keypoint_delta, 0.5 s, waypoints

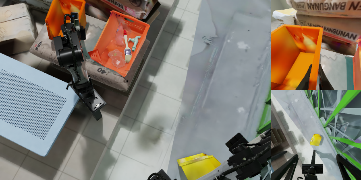R 398 1013 154, 35 89 29, 64 1 -77, 93. L -301 1242 845, 1 41 91, 100 5 -4, 16. Camera 1429, 0 93 36, 100 0 0

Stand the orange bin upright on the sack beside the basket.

L498526493486478510518479509
